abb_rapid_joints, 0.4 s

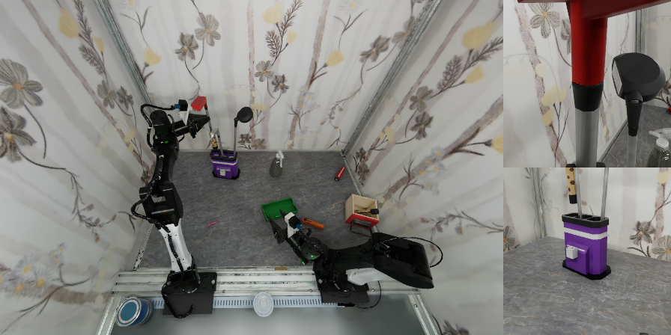R joints 70 77 10 71 36 -1, 204 -39 191, 83 55 3, 56 -83 0, 54. L joints 11 121 115 19 71 -6, 553 255 411, 50 -86 4, -86 -50 -12, 10. Camera -112 73 897, 63 -2 -78, -1 -100 1
T_ROB_R: MoveAbsJ [70.0,77.2,10.0,71.0,36.0,-1.0], vmax, fine, tool0;
T_ROB_R: g_MoveTo 53.9;
T_ROB_L: MoveAbsJ [11.4,121.3,114.8,18.6,71.0,-5.8], vmax, fine, tool0;
T_ROB_L: g_MoveTo 10.5;

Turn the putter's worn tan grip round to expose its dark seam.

T_ROB_R: g_MoveTo 54.4;
T_ROB_L: MoveAbsJ [11.4,121.7,114.6,18.0,70.8,-5.5], vmax, fine, tool0;
T_ROB_L: g_MoveTo 0.0;
